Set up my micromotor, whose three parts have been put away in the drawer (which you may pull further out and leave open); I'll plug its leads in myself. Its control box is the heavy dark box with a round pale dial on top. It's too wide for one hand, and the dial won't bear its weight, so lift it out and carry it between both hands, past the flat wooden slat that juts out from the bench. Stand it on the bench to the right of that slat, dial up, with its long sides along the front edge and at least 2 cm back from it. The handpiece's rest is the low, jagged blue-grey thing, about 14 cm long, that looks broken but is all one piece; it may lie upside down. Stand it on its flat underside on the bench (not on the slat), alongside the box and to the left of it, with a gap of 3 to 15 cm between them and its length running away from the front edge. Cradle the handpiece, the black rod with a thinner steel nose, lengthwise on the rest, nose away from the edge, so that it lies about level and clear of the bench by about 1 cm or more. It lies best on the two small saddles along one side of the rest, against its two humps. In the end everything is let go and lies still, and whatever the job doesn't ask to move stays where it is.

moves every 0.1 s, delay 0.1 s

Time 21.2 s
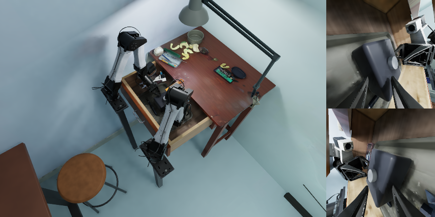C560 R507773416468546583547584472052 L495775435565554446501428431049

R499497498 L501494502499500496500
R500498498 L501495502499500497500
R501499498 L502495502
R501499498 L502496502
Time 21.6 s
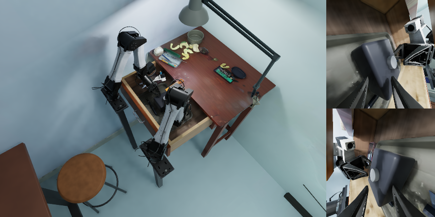C560 R507773416466544583546585474052 L494774435565552445500427431049

L501497502
L501498501
hold
hold
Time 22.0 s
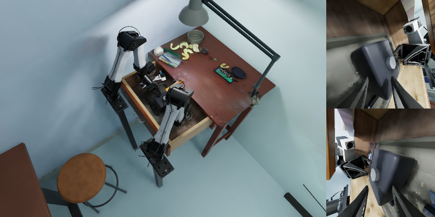C560 R507772416465543583546585475052 L495774435566551445499427432049

hold
R493495508503498500500 L503496490497502499500
R486488517506495499500 L505493479493503498500
R480478520512492498500 L502487472490504495500
R475469521516489497500 L498483468487505494500
R473454523521487496500 L498472467486507491500
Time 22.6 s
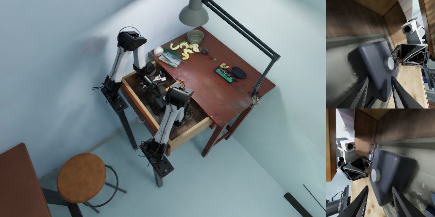C560 R507772417465543583545586475052 L495773434567549445499426432049

R471439524525485494500 L499460466485508489500
R470427523525484494500 L499448467485508489500
R472428524525485494500 L501450468485508488500
R476432527526485494500 L504457470484508488500
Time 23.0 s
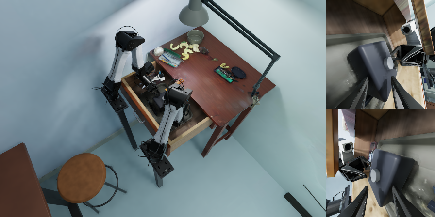C560 R505770415466543583545586474052 L493770433567550446499427432049

R475429527526484494500 L503455470484508488500
R473433525525484495500 L501459468483508489500
R474434525525484495500 L502460469483508489500
R468432521526484495500 L495459465483508489500
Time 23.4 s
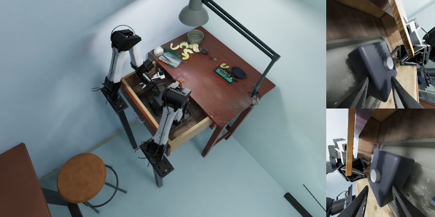C560 R505766416467543584545585474052 L493766433567550446499428431049

R468436521525484495500 L495463464482508489500
R469437522525484495500 L496464465483508489500
R467433521526484494500 L494461465483507488500
R469434522527484494500 L495462466483507488500
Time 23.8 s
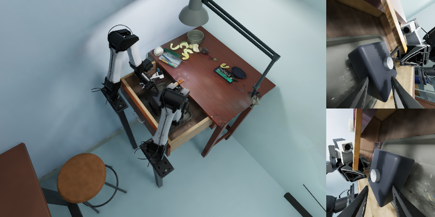C560 R503763414467543584544586473052 L491763431567551446499427431049

R470436522527484494500 L496463467483508488500
R466436519527485494500 L492464464483507488500
R468437520527485494500 L494466465483507488500
R470437522528485494500 L496466467483507488500
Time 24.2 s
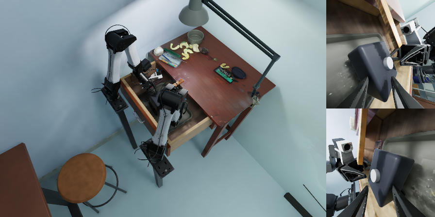C560 R500762412466544583545585473052 L488762429567551446499427431049

R468434521529485494500 L493464466483506488500
R470435523530485494500 L495465468484506487500
R471435523530485494500 L496466469483506488500
R476437527530485494500 L501468473483506488500
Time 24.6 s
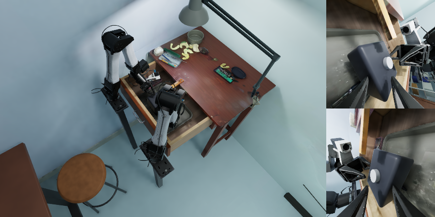C560 R497761410466545583544585472052 L485760427566551445500427432049

R478437528530485494500 L503469474484506487500
R479436529530485494500 L504469475484505487500
R479436529530485494500 L504469475484505487500
R479437529530485494500 L504469475484505487500
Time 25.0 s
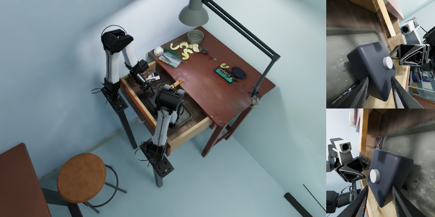C560 R497761409466545582544585471052 L485760426566551445499427432049

R479437529530485494500 L504469475483505488500
R479436529530485494500 L504469475483505488500
R479436529530485494500 L504469475483505488500
R479437529530485494500 L504469475483505488500
R479436529530485494500 L504469475483505488500
R479436529530485494500 L504469475483505488500
R500500500500500500500 L500500500500500500500
hold
R498498501
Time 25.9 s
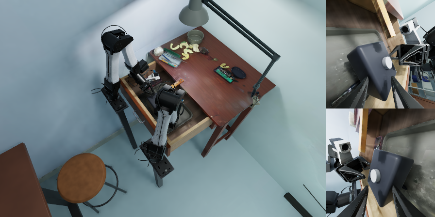C560 R497761409466545582544585471052 L485760426566551445499427432049

R498497502 L500499498
R498497502
R499497502
R499497502
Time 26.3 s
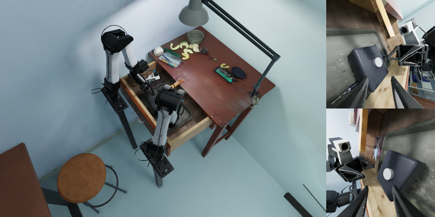C560 R496761409466545582544585471052 L485760426567550445499427432049

R501499500500501502500 L500503502499502502507
R503501497498502506500 L500506505498503504507
R506505493495504511500 L501513509497506508500
R508509489492505516500 L499519509495508512496
R508514489491505516500 L496521504496506512495
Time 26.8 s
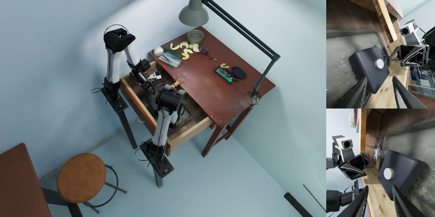C560 R497761409465544583538587470052 L487761429563550441497425433055

R504517491491504515500 L492522498498504510500
R500518496494502511500 L490520493499503508500
R498516499496501507500 L492520494500502506500
R498512501498501504500 L495518496501501505500
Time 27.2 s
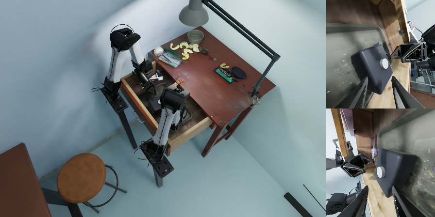C560 R499766406462546581525589462052 L487765429558551437499423437051

R500505503 L497514499502501504500
R500504504 L497514499502501504500
R500506504 L497515498502500504500
R500509503 L497516497501500504500
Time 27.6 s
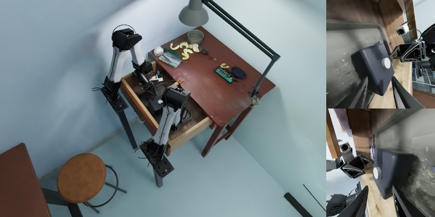C560 R499768406462545581523589461052 L487767429558551437499423437051

R499510503 L497516497501500504500
R498507503 L496514497501500505500
R498504502 L496511498501500505500
R498502501 L496509498501500505500
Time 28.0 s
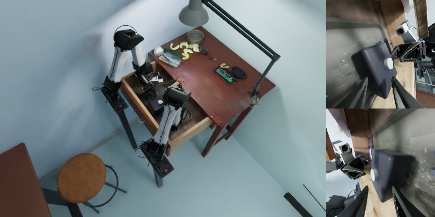C560 R499770407462545581522589461052 L488770429558551437499423436051

R499502501 L495509498501500505500
R499503500 L495509498501500505500
R499503500 L495509498500500505500
R499503500 L495507498500500505500
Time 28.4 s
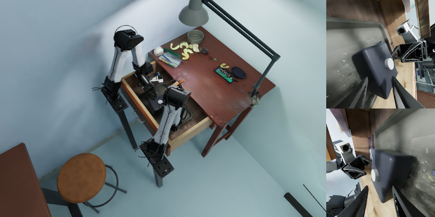C560 R499770407462545581522589461052 L487770429558552437499424436051

R499503500 L496505498500500503500
R500502500 L498502499
hold
hold
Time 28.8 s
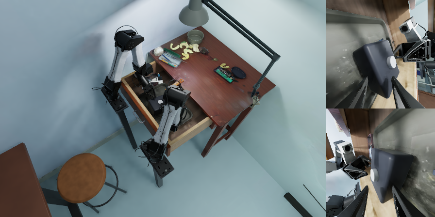C560 R498771407462545581523589461052 L486772428556554437502424436051

hold
hold
R495494510504498499500 L502497489496501499500
R490488520508497498500 L503495478493502499500
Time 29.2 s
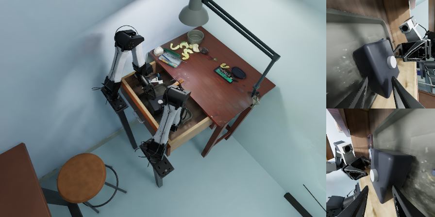C560 R498771407462545581523589461052 L486772428556554437502424436051

R488478524514495497500 L501489472488502497500
R487469524518493496500 L500482472485501495500
R484455525522490495500 L500471471484502492500
R482442526525487494500 L501460469482501490500
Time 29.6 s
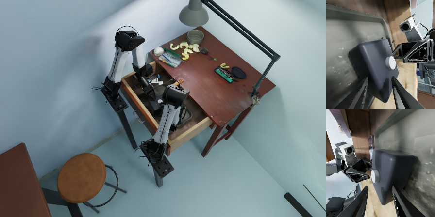C560 R498770409463544582522590461052 L486772426555555437503423436051

R479430523526485493500 L498448468483500489500
R480431523526485493500 L499449468482501489500
R484434525527486493500 L504453471481501488500
R484430525528485492500 L503449471480501487500
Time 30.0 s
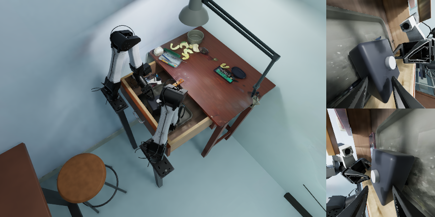C560 R496767408463546581523589460052 L484768425557557440504426433051

R484433525528485493500 L503452470479501487500
R482423523529484492500 L502442471481501485500
R483429524529484492500 L503448471480501486500
R480423521529483492500 L500442469479501485500
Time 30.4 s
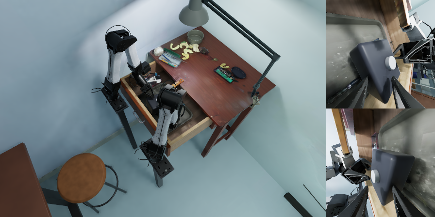C560 R496763407462546581525589461052 L484764425559557442503427431051

R481429522528483493500 L501448470479502486500
R480422520528483492500 L500442470479502486500
R481429521528484493500 L502448471478503486500
R480421520529484492500 L502441471479503485500
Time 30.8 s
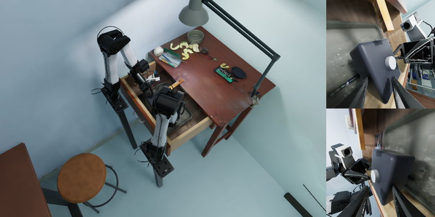C560 R495756407462546580527589463052 L483758424561557444503429430051

R481429520528485493500 L502448471478503486500
R481422519529485492500 L502440471479504484500
R482429520528485492500 L503447471479504485500
R482422519529485492500 L503440471479505484500
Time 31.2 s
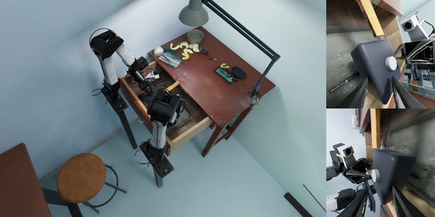C560 R494750407462545581529589464052 L482753424562557446502429429051

R483428520528486492500 L504446472479505484500
R484433521528486493500 L505451473479505484500
R486428519527486493500 L507444473479505484500
R486431520527486493500 L508446473480505484500
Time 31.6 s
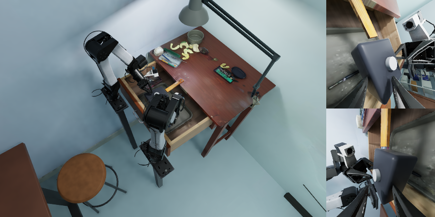C560 R493745406462545581530589465052 L482749423562557446503429430051

R487432521528486493500 L509447474480505483500
R489426520527486494500 L511441475481506482500
R489430520526487494500 L511445475481506483500
R489431521527487494500 L512446475481506482500
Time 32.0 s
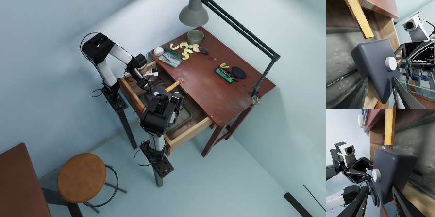C560 R493742405461545581531589466052 L481745422562556445504428430051

R493427516526487494500 L515441472482508481500
R496422511525487494500 L518433468482509481500
R495423512526486494500 L518434469483509481500
R492429516526485495500 L514441472483508481500
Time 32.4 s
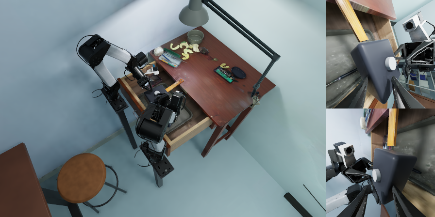C560 R495737404463545581532588465052 L483740421562556445503429430051

R493433510524485496500 L515443467482510483500
R497431502523485497500 L518438460483513483500
R496431504524485496500 L518438463484513482500
R500428504525485495500 L523434464485513480500
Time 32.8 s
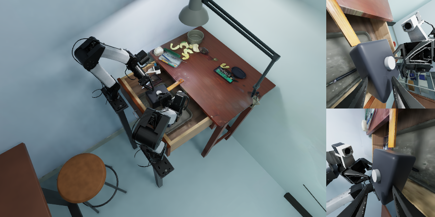C560 R497734401463546581530588463052 L486735418561556444502428430051

R503428503525484495500 L527435463486514480500
R499433504525484496500 L523439465486514480500
R504433506525484496500 L530438467488515480500
R508434507525484497500 L537438469488516480500
